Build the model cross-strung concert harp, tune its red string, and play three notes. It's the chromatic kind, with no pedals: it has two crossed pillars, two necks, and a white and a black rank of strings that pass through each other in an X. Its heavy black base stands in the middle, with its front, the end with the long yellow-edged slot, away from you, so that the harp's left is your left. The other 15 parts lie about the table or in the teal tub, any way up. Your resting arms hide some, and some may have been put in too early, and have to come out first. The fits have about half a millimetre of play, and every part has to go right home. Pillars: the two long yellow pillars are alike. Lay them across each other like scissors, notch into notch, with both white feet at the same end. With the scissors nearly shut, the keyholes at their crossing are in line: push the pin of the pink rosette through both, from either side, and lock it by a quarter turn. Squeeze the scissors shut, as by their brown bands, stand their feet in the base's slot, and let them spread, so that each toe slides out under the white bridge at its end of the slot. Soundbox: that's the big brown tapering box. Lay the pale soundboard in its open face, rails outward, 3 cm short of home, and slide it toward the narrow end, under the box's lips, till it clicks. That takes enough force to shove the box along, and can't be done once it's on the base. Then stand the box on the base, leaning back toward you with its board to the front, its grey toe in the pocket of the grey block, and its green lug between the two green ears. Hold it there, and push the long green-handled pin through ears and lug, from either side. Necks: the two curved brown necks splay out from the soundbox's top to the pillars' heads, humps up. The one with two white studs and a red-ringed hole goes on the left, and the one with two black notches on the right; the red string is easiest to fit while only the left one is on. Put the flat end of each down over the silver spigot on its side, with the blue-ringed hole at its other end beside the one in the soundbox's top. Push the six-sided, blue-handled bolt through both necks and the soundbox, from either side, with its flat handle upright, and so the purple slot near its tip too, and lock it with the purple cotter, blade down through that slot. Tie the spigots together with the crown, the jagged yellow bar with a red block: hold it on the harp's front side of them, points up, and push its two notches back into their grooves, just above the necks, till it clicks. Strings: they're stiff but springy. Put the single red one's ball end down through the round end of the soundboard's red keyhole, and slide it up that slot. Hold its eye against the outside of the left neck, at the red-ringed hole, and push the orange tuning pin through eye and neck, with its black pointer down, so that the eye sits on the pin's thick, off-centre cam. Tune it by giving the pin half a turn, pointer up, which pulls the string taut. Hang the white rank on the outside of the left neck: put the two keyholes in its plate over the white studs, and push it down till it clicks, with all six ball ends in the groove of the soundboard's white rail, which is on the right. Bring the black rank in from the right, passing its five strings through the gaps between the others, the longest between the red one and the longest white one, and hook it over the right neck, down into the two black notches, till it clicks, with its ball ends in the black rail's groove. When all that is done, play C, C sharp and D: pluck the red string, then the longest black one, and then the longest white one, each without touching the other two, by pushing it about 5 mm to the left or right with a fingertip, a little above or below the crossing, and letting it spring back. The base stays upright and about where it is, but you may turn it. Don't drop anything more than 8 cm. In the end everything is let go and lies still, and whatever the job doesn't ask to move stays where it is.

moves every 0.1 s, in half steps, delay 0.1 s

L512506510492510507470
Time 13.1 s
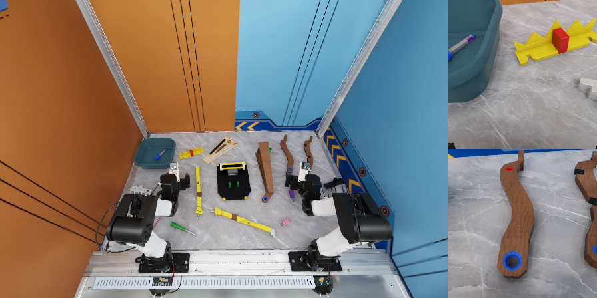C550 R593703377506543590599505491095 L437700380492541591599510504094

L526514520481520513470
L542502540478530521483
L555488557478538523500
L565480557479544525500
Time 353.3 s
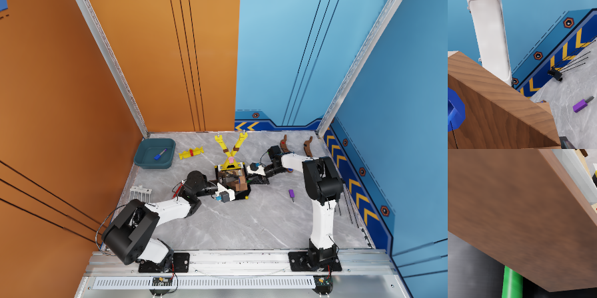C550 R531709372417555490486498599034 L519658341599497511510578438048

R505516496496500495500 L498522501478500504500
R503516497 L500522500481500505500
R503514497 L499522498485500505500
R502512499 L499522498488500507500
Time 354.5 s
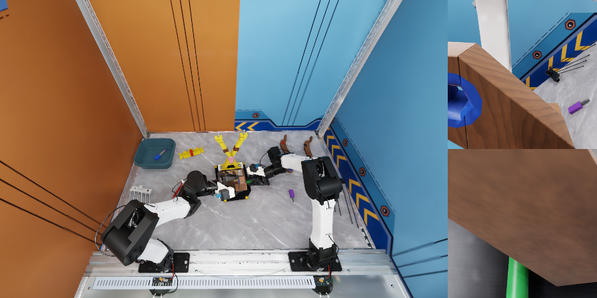C550 R531711371418556488486500599034 L519658341599497513511573432048

L501518497495502504500
L501516497
L501514497
L501512497
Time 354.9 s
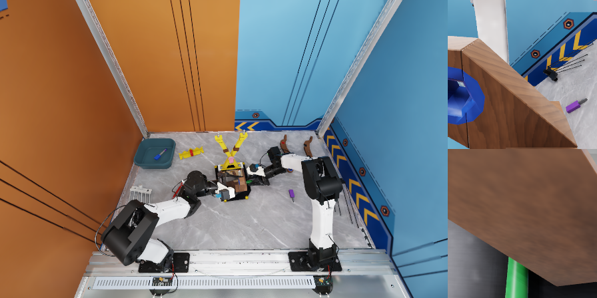C550 R531711371418556488486500599034 L519659341599498513510572431048

L501510497
L500506500
hold
hold
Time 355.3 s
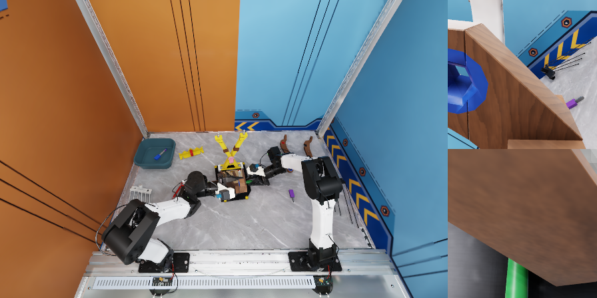C550 R531711371418556488486500599034 L519661341599499512509571430048

hold
R519488495497500499529 L480500492502504499500
R540476492497498499529 L460502485501506502500
R558470507498504494515 L442498487504504501500
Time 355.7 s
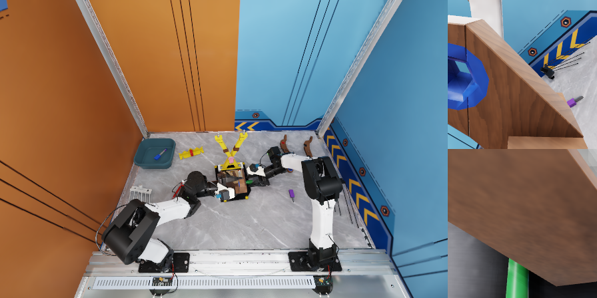C550 R532711371418557488486501599055 L518662341599500513509571430048

R570466521499510492500 L436484487510502498500
R567478537498522484500 L443478489516502496500
R563490543498530477500 L448482491518502498500
R558498547496538476500 L445480501525498499500
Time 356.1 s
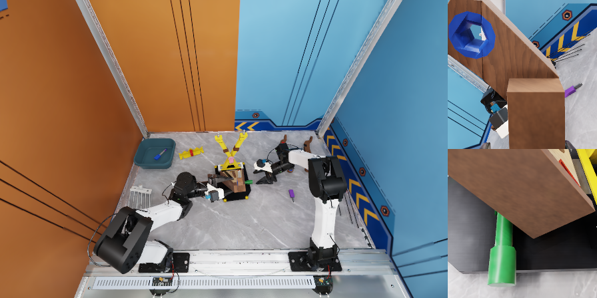C550 R542709376420560493493503600062 L508662342599500515510572432048

R558496555497544475500 L437472508536494500500
R561490563502548476500 L432462523545486501500
R564484564502552476500 L434460528549484501500
R566482563503554480500 L447460536552482502500
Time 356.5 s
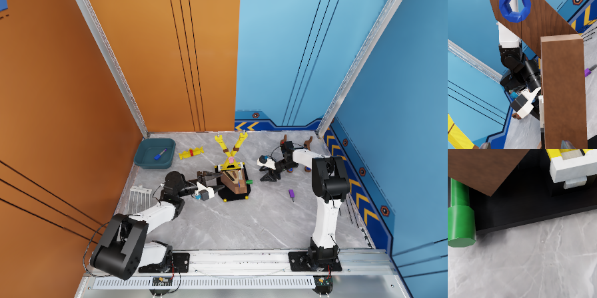C550 R549711381426568502510508599062 L499660345598498521514579441048

R568482563504556482500 L457460545552482502500
R569480562505556483500 L465456551552482502500
R572474563507558485500 L467452561554480502500
R572468563508558486500 L465446562556478503500
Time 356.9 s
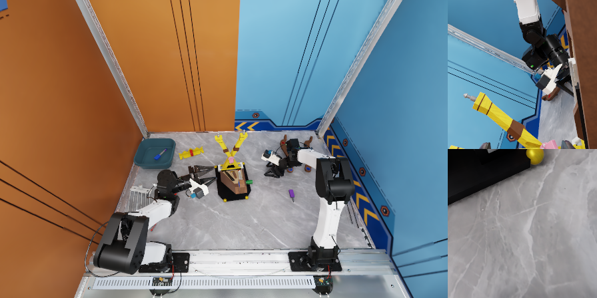C550 R559712390438576519537508592062 L490657354594494532518591463048

R573464561511558490500 L463444562556476503500
R574458563514560491500 L459444562555474505500
R576456562514560493500 L457444563555472505500
R576450562517560494500 L452448562553472506500
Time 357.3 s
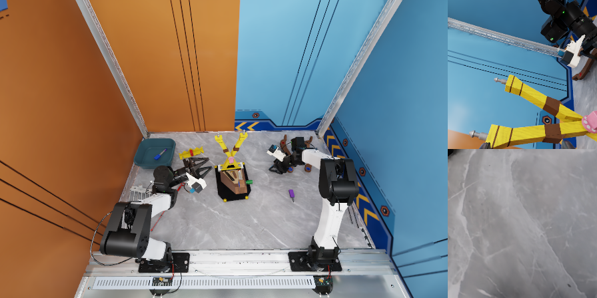C550 R567712396448579532558506581062 L485653362591489539519597483048

R578446561520560497500 L452452560551472505500
R581442558521560499500 L454458555544472505500
R581438558523560500500 L458458547542474504500
R559442546521544499500 L470462530531482504500
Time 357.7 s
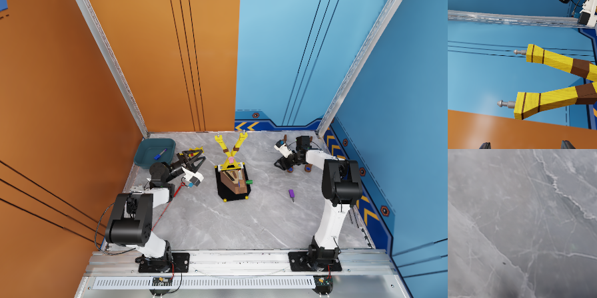C550 R579710403462580546580503560062 L478650372586483549515599509048

R556438541523542500500 L475468524524486502500
R552438538523538500500 L480472520517490500500
R554434538525538499500 L480476522515490499500
R552434537525534499500 L485480518510492498500
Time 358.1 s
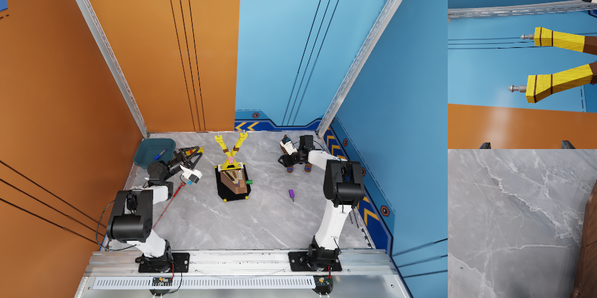C550 R585709407471579554589502545062 L474648375583480551512597519048

R546436532525530499500 L490480512508494499500
R540438528523526500500 L493480509508494497500
R535438526523522500500 L493480509508494497500
R532438523523520498500 L493480509506494498500
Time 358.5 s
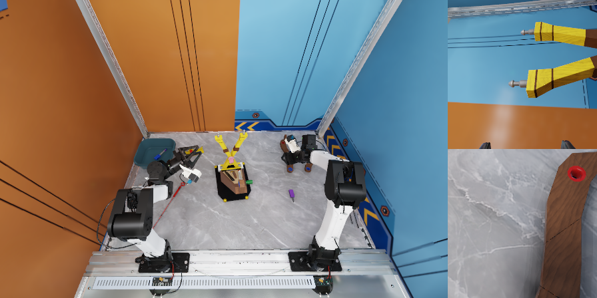C550 R590707409478578559594502534062 L474648375583479552512597520048

R532438523523518498500 L493482509506496498500
R531438521523518498500 L494486506
R531438521523516498500 L495490504
R526440520523514498500 L499496503
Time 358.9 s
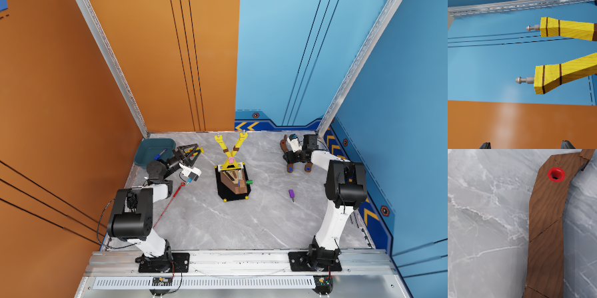C550 R592706410481577561596502528062 L473646376582477553512597523048

R519442518522510496500 L498498501
R517444517522508496500 L500500500
R514444516522506496500
R514444516522506496500
